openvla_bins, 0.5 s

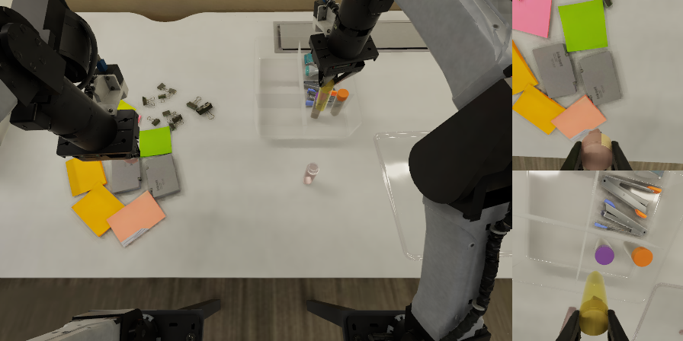R 143 -178 501, -2 31 95, 97 -21 9, 24. L -219 -30 432, -1 26 97, 100 -5 2, 25. Camera 541, -1 -41 -91

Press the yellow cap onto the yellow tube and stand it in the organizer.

129 145 162 127 128 128 0 128 128 128 128 128 128 0
